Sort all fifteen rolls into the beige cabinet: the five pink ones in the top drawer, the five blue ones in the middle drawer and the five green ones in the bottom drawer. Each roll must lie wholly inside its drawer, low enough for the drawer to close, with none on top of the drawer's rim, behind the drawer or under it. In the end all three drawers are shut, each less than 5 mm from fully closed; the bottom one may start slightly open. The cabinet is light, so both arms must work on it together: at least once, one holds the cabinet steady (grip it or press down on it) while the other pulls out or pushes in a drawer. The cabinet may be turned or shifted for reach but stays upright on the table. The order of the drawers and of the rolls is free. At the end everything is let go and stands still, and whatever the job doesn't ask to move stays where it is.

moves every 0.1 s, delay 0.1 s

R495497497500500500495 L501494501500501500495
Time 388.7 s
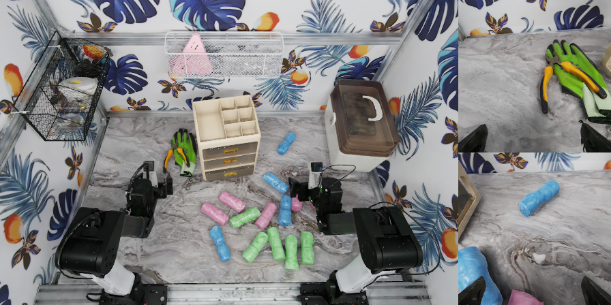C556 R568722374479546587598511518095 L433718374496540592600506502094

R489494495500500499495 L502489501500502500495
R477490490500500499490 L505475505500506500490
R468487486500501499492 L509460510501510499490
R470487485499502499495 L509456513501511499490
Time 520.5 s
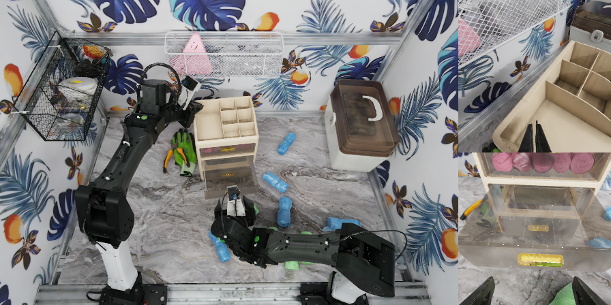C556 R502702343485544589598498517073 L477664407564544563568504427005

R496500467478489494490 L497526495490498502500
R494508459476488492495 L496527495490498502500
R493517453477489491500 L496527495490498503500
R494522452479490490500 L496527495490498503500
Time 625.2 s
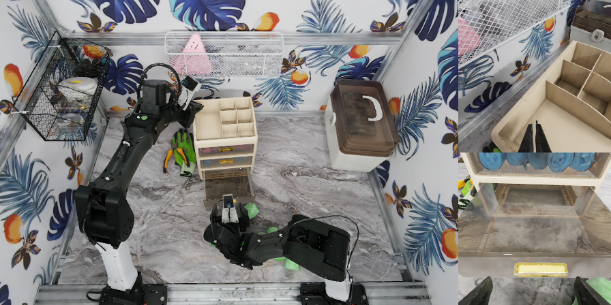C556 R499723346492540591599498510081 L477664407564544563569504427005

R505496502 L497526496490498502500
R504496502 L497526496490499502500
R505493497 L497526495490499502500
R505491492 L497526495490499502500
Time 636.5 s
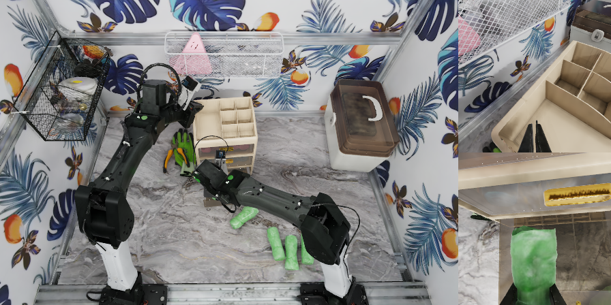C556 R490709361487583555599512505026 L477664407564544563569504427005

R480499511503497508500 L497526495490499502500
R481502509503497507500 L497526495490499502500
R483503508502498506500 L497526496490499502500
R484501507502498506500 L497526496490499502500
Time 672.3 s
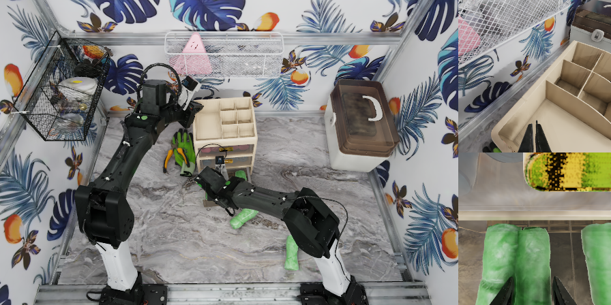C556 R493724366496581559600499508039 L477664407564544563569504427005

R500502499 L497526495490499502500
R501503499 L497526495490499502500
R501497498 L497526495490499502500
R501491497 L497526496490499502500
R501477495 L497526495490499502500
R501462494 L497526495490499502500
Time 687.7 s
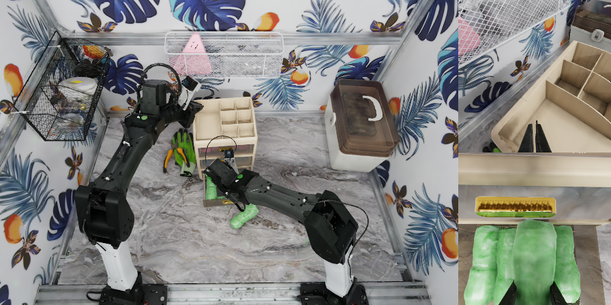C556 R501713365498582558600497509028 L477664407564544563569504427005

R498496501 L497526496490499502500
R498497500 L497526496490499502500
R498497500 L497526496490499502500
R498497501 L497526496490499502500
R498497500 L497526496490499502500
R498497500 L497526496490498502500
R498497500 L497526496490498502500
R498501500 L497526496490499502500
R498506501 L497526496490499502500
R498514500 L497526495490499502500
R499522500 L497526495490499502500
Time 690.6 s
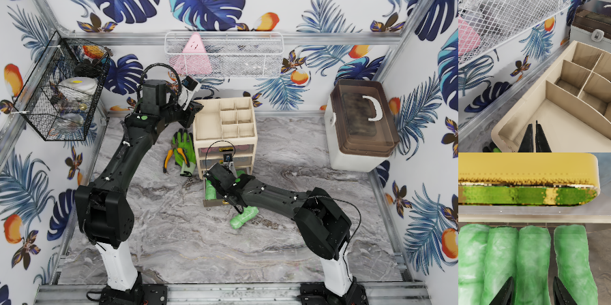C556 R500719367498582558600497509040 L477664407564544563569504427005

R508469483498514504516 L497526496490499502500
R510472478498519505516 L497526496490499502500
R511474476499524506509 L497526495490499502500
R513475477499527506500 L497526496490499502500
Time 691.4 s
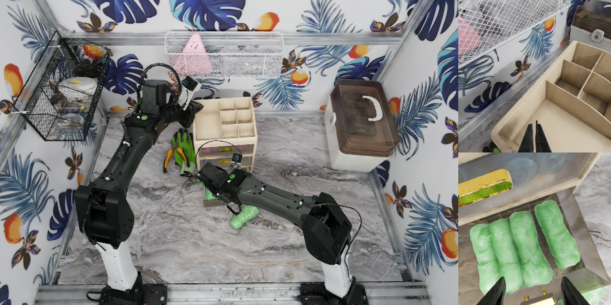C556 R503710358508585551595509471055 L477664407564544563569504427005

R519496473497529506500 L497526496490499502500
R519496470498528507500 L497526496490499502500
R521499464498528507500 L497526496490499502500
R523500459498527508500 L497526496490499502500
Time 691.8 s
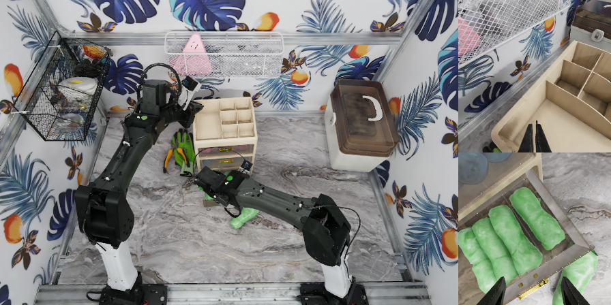C556 R506712351515587546584514447055 L477664407564544563569504427005

R520497467498521506500 L497526496490499502500
R518496470499518506500 L497526496490498502500
R517496473499516505500 L497526496490498502500
R518499471498514504500 L497526496490499502500
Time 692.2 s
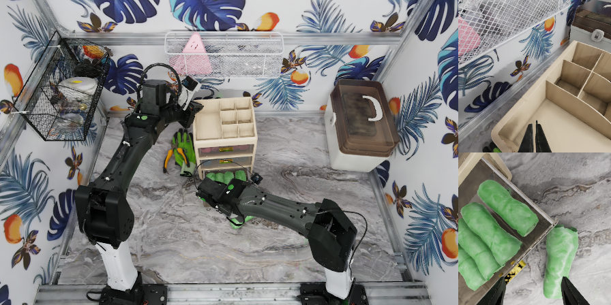C556 R510713343517589543572518433055 L477664407564544563569504427005

R514497475498511503500 L497526496490499502500
R513499480499509502500 L497526495490499502500
R512501484499508501500 L497526495490499502500
R512503486499506501500 L497526495490499502500
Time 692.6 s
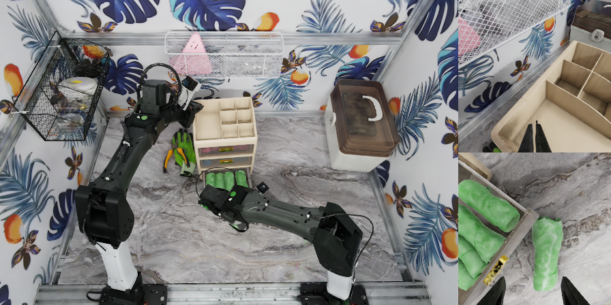C556 R512715338518590540565520427055 L477664407564544563569504427005

R509500489499505501500 L497526495490499502500
R506499492500503501500 L497526496490499502500
R504499494 L497526496490499502500
R505502494 L497526495490499502500
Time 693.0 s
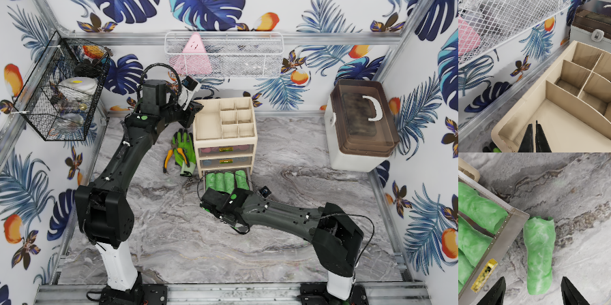C556 R513717337518590540562521425055 L477664407564544563569504427005

R506503494 L497526496490499502500
R506501494 L497526496490499502500
R506499494 L497526496490499502500
R506498494 L497526496490499502500
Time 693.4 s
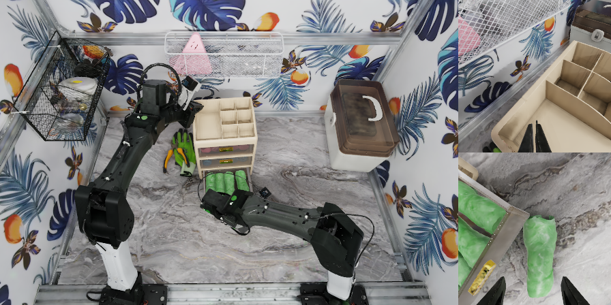C556 R512718337517590540562522425055 L477664407564544563569504427005

R507498494 L497526496490499502500
R507498493 L497526496490499502500
R508498493 L497526496490498502500
R508498493 L497526496490498502500
R508498493 L497526495490499502500
R508498493 L497526496490499502500
R508498493 L497526495490499502500
R508498493 L497526495490499502500
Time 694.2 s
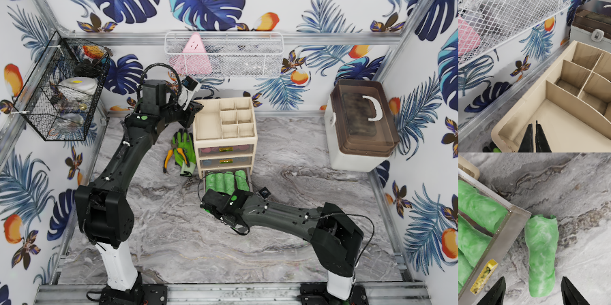C556 R512718337517590540562522425055 L477664407564544563569504427005

R507497494 L497526495490499502500
R506496495 L497526495490499502500
R504496496 L497526496490499502500
R503497497 L497526496490499502500
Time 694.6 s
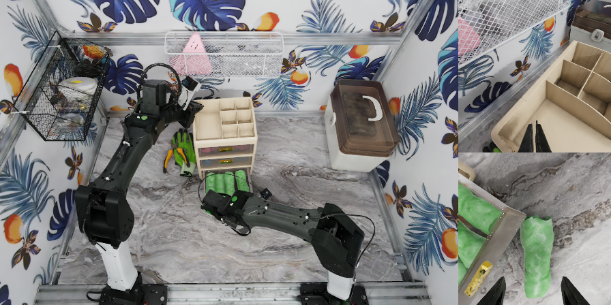C556 R513718337518590540562521424055 L477664407564544563569504427005

R503497497 L497526495490499502500
R503497497 L497526495490499502500
R503497497 L497526496490499502500
R502497498 L497526496490499502500
R502497498 L497526496490499502500
R502497498 L497526496490499502500
R502497498 L497526496490499502500
R502497498 L497526496490499502500
R502497498 L497526496490499502500
R501498499 L497526496490499502500
L497526496490498502500
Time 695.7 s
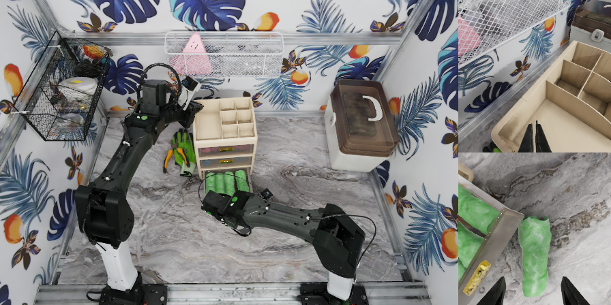C556 R514718336519590540562520424055 L477664407564544563569504427005

L497526496490498502500
L497526496490499502500
R501505501 L497526495490499502500
R501511502 L497526495490499502500
R501522505 L497526495490499502500
R498531509500501501500 L497526495490499502500
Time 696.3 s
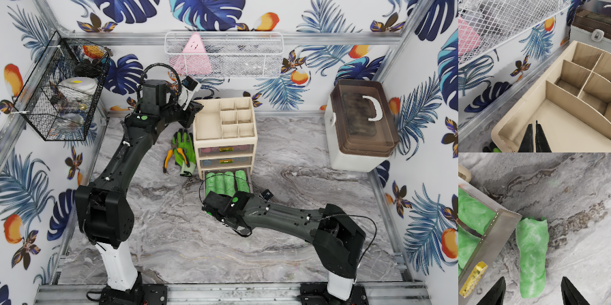C556 R515719335520590539562519424055 L477664407564544563569504427005

R496534511 L497526495490499502500
R495536512 L497526495490499502500
R496534512 L497526496490499502500
R495530511 L497526495490499502500
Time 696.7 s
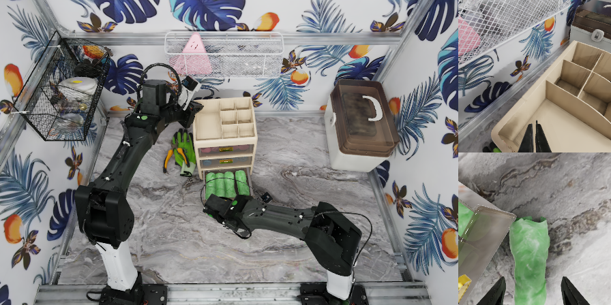C556 R515726337519590539561521423055 L477664407564544563569504427005

R496525509 L497526495490499502500
R497522508 L497526496490499502500
R499518506 L497526496490499502500
R500516505 L497526496490499502500
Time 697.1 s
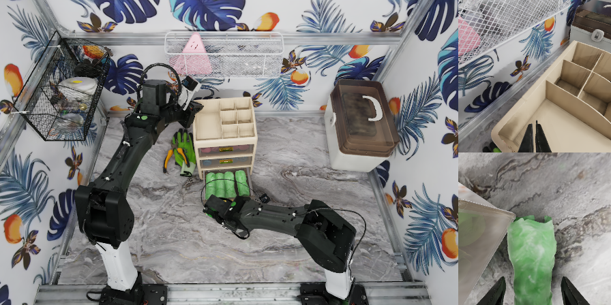C556 R513731338518590540560522423055 L477664407564544563569504427005

R501514503499499498495 L497526496490499502500
R501513503498499498495 L497526496490499502500
R502513503498499497490 L497526496490499502500
R501513503498499497490 L497526496490499502500
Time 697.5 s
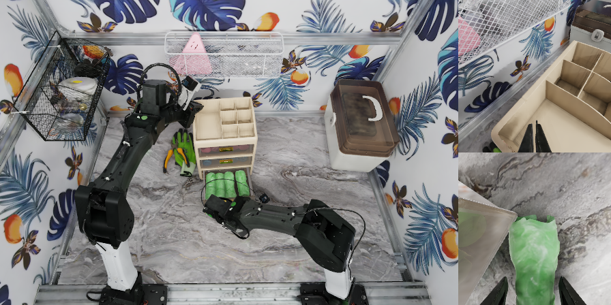C556 R513731339517590540560523423047 L477664407564544563569504427005

R502513503498499497490 L497526496490498502500
R501512503499499498490 L497526496490498502500
R501511503499499498490 L497526496490499502500
R501511503499499498490 L497526495490499502500
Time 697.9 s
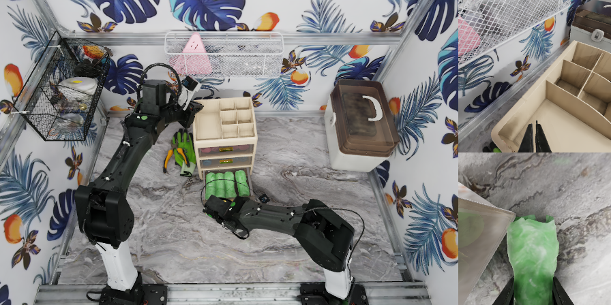C556 R513731339518590540560522423032 L477664407564544563569504427005

R502511503499499498490 L497526495490499502500
R502511503499499498490 L497526495490499502500
R502511503499499498490 L497526495490499502500
R502511503499499498490 L497526496490499502500
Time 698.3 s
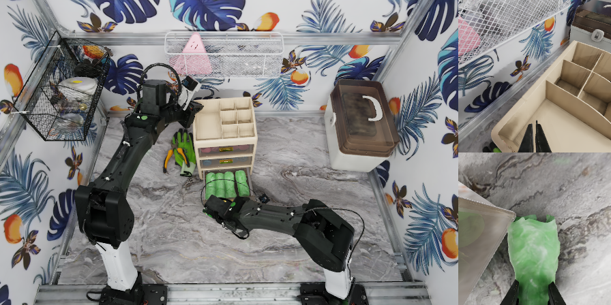C556 R513731339518590540560522423026 L477664407564544563569504427005

R502511503499499498495 L497526495490499502500
R502510503499499498495 L497526495490499502500
R502504502499499498495 L497526496490499502500
R502498502499500498505 L497526496490499502500
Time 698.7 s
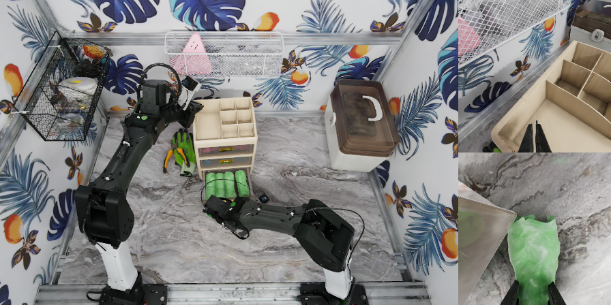C556 R513731339517590540561522424026 L477664407564544563569504427005

R502488499499496496500 L497526496490499502500
R502478495499492494500 L497526496490499502500
R500459491500486491500 L497526495490499502500
R497441489502481489500 L497526496490499502500
R494435498504478489500 L497526496490499502500
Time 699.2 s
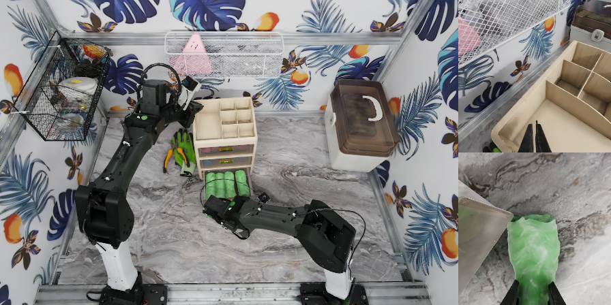C556 R513725336520590539569515429026 L477664407564544563569504427005

R498440508505476488500 L497526496490499502500
R503455520505476486500 L497526496490499502500
R504465528504475484500 L497526496490498502500
R502471536505474486500 L497526496490498502500
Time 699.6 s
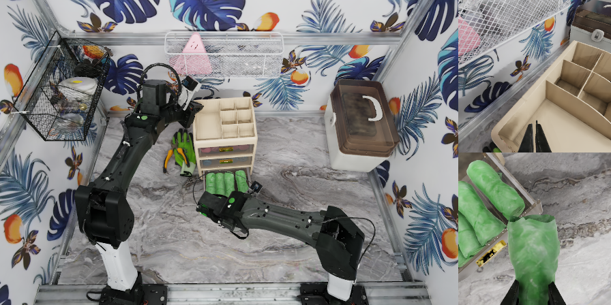C556 R511711337517588545585510448026 L477664407564544563569504427005

R498474541505473487500 L497526496490499502500
R496480543506472488500 L497526495490499502500
R491481546507472490500 L497526495490499502500
R488485547507472491500 L497526495490499502500
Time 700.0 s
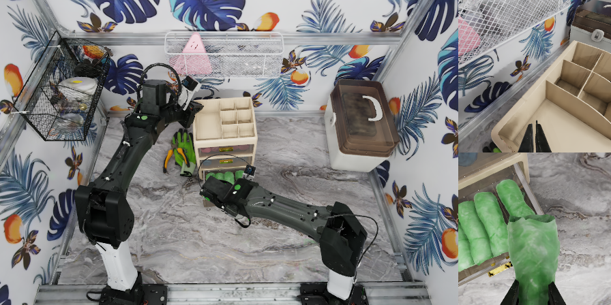C556 R511707347515586549596500471026 L477664407564544563569504427005

R487487547507472491500 L497526495490499502500
R487491537507479494500 L497526495490499502500
R486495533506480495500 L497526496490499502500
R485496530506482496500 L497526496490499502500
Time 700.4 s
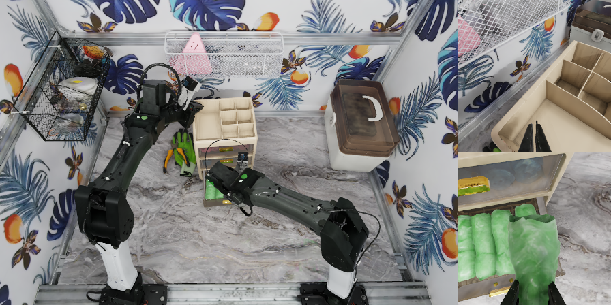C556 R511705357510584554599493492026 L477664407564544563569504427005

R486498528505484497500 L497526495490499502500
R487502525505488499500 L497526495490499502500
R487504521504491500500 L497526496490499502500
R488505518504493501500 L497526496490499502500
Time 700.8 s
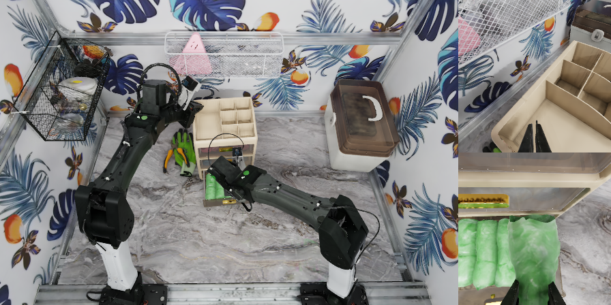C556 R509705362507582557599489505026 L477664407564544563569504427005

R490509515503495501500 L497526495490499502500
R492511513502497501500 L497526496490499502500
R493512512502498502500 L497526496490499502500
R493512511502499502500 L497526496490499502500
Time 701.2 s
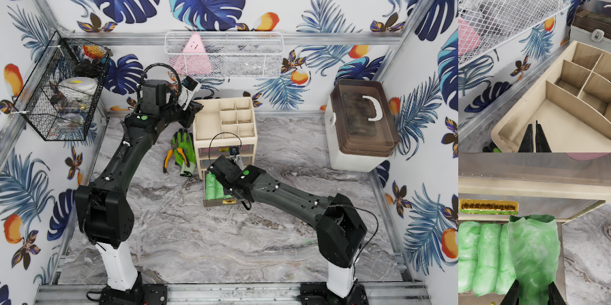C556 R508707363505582557599488508026 L477664407564544563569504427005

R494509510502499502500 L497526496490499502500
R493506510502499502500 L497526496490498502500
R494504509502500503500 L497526496490498502500
R494503509502500503500 L497526495490499502500
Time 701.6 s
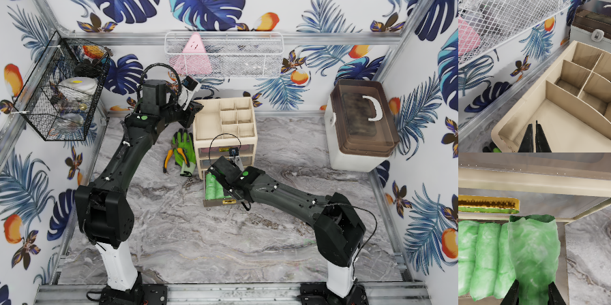C556 R508708364505582557599488509026 L477664407564544563569504427005

R494504509502500502500 L497526496490499502500
R495503509 L497526495490499502500
R495503509 L497526495490499502500
R494503509502500502500 L497526496490499502500
R495503509502500502500 L497526495490499502500
R495503509502500502500 L497526495490499502500
R494503509502500502500 L497526495490499502500
R495503509502500502500 L497526496490499502500
R495503509502500502500 L497526496490499502500
R494503508502500502500 L497526495490499502500
R495503508502500502500 L497526496490499502500
R495503509502500502500 L497526496490499502500
R495503509502500502500 L497526496490499502500
R495503509502500502500 L497526496490499502500
R494503508502500502500 L497526496490499502500
R495503508 L497526496490498502500
R495502507 L497526496490498502500
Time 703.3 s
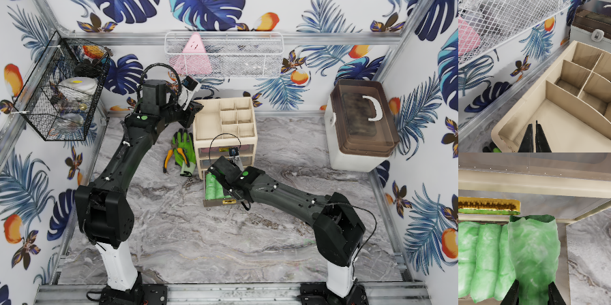C556 R508709364505582558599488509026 L477664407564544563569504427005

R496501507 L497526496490499502500
R496501506 L497526495490499502500
R496501506 L497526495490499502500
R496501506 L497526496490499502500
R495507507 L497526495490499502500
R495512509500500501500 L497526495490499502500
R496521508 L497526496490499502500
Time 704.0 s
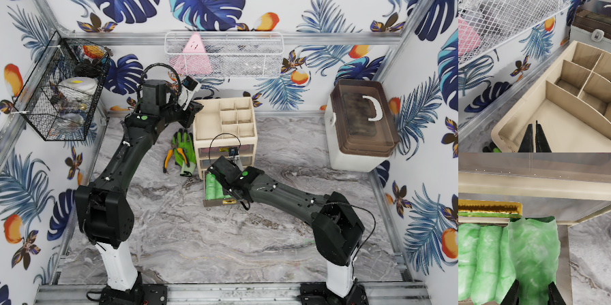C556 R508710365504581558599489509026 L477664407564544563569504427005

R497527506 L497526496490499502500
R497528505 L497526496490499502500
R496527506 L497526496490499502500
R494521508 L497526496490499502500
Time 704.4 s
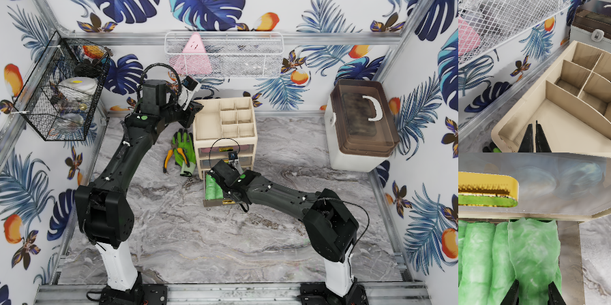C556 R508719366506582557599487509026 L477664407564544563569504427005

R495519508 L497526496490499502500
R496512506 L497526496490498502500
R497506505 L497526496490498502500
R498504504500500501514 L497526495490499502500
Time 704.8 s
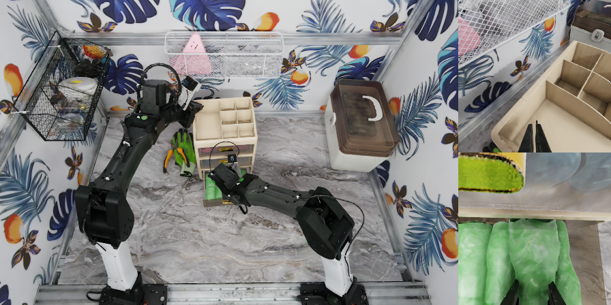C556 R507723367505582557599489508026 L477664407564544563569504427005

R499503503500500501513 L497526495490499502500
R498503503500500501508 L497526495490499502500
R497504502 L497526495490499502500
R497504501 L497526495490499502500
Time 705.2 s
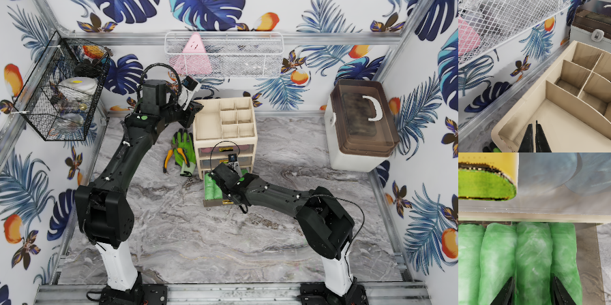C556 R507723367505582558599489508038 L477664407564544563569504427005

R498504501 L497526495490499502500
R497499501 L497526495490499502500
R497495500 L497526496490499502500
R497483499 L497526495490499502500
R496472498 L497526495490499502500
R494467498 L497526495490499502500
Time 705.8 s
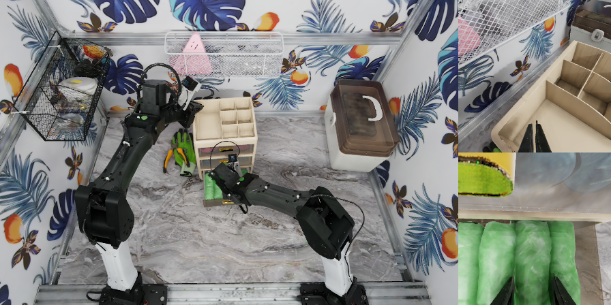C556 R508722367506582556599487508038 L477664407564544563569504427005

R495467499 L497526496490499502500
R497474498501500502495 L497526496490499502500
R497478498502500502495 L497526496490499502500
R496480499502500503490 L497526496490499502500
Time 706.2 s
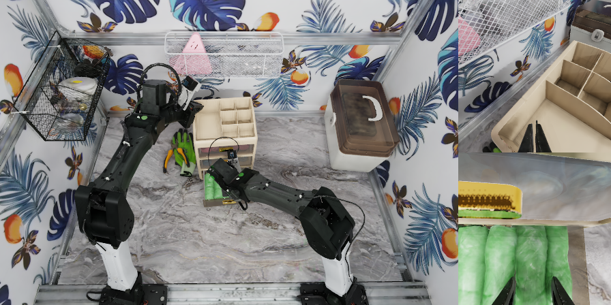C556 R508718367507583555599486508034 L477664407564544563569504427005

R495481500503500503490 L497526496490499502500
R494480501503500504490 L497526496490499502500
R494480501503500504490 L497526496490499502500
R494480501503500504490 L497526496490498502500
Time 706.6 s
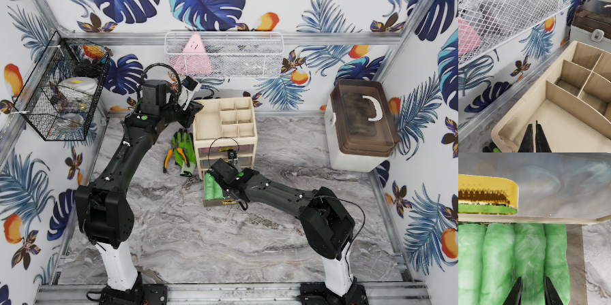C556 R508718367507583555599486508020 L477664407564544563569504427005

R494480501503500504493 L497526496490498502500
R494480501503500504500 L497526496490499502500
R493480502503500504500 L497526495490499502500
R493480502504500504500 L497526495490499502500
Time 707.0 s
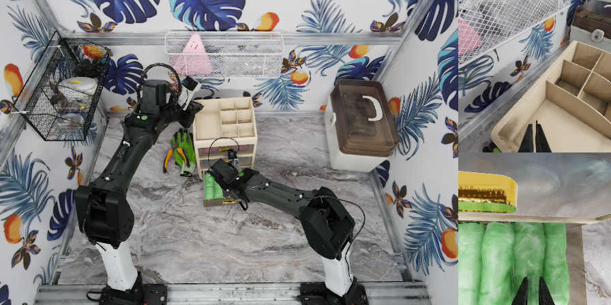C556 R508718366508583555599485509012 L477664407564544563569504427005

R493480502504500504500 L497526495490499502500
R494481501503500504500 L497526495490499502500
R494481501503500504500 L497526495490499502500
R494487502503500504500 L497526496490499502500
R494493503504500504500 L497526495490499502500
R495504504503500504500 L497526496490499502500
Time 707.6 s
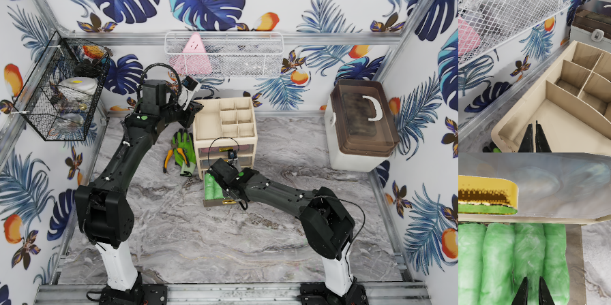C556 R508718367507583555599486508012 L477664407564544563569504427005

R496516504503500504500 L497526496490499502500
R498520503502500503500 L497526496490499502500
R496520503502499503500 L497526496490499502500
R495513504502499502500 L497526496490499502500
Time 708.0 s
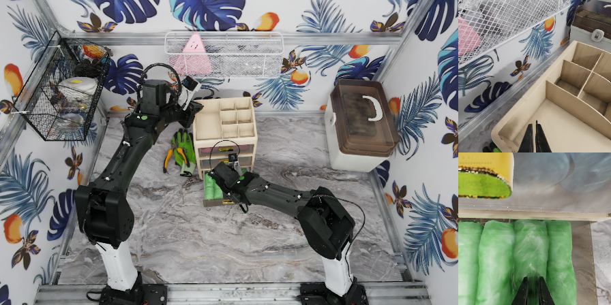C556 R508722367505582557599488508012 L477664407564544563569504427005

R497511502 L497526496490499502500
R499511500 L497526496490499502500
R500511499 L497526496490499502500
R500510499 L497526496490498502500
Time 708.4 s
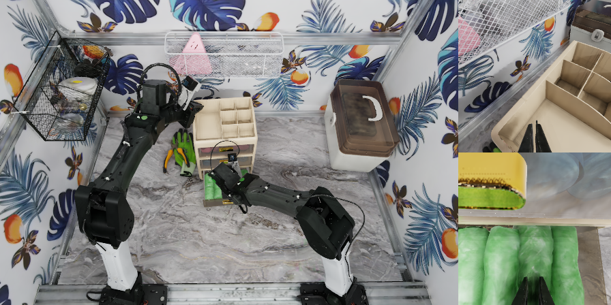C556 R507722368503581559599490508012 L477664407564544563569504427005

R501510499 L497526496490498502500
R501510499 L497526496490499502500
R501510499 L497526495490499502500
R500504498 L497526495490499502500
R500499497 L497526496490499502500
R499483496 L497526496490499502500
R498468494 L497526495490499502500
R497456494 L497526496490499502500
R496448495 L497526495490499502500
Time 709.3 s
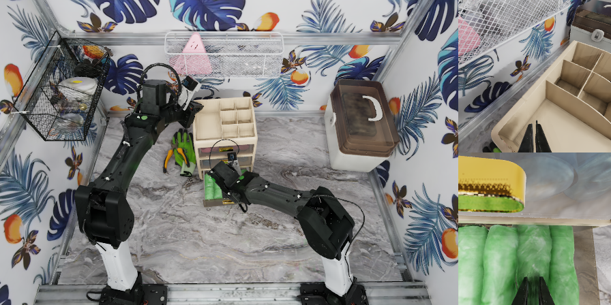C556 R507719367506582556599487509012 L477664407564544563569504427005

R496452488505500503540 L497526496490499502500
R496456483509500505540 L497526496490499502500
R497467471514501507540 L497526496490499502500
R497479463517501507531 L497526496490499502500
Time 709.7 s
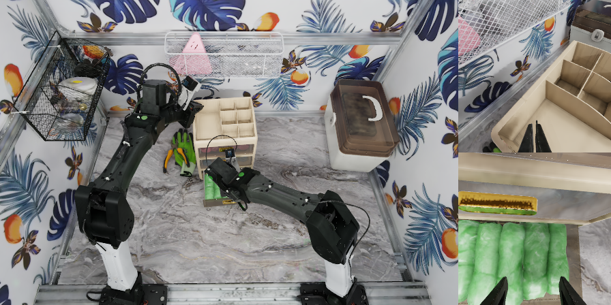C556 R506710362503581559599488511061 L477664407564544563569504427005

R496486464518502507521 L497526496490499502500
R492491471522503509506 L497526496490499502500
R491494477525504512500 L497526496490499502500
R492494483523505512500 L497526496490498502500
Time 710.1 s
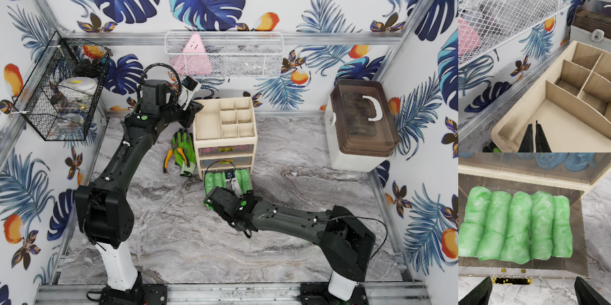C556 R506715347500572569598486514081 L477664407564544563569504427005

R490494490523505513500 L497526496490498502500
R488491498523505514500 L497526496490499502500
R490493500522505513500 L497526495490499502500
R491494501518504511500 L497526495490499502500
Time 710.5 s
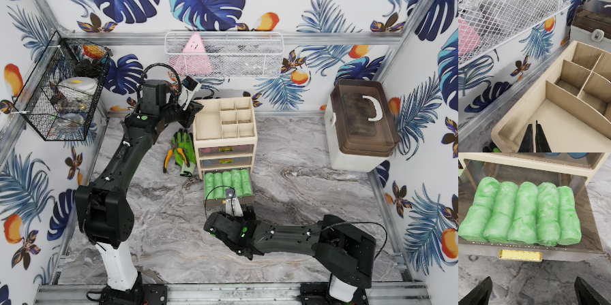C556 R504719342496559580599489513081 L477664407564544563569504427005

R491495503515504510500 L497526495490499502500
R492497504513504508500 L497526495490499502500
R493498503512503506500 L497526495490499502500
R494498502511502505500 L497526496490499502500
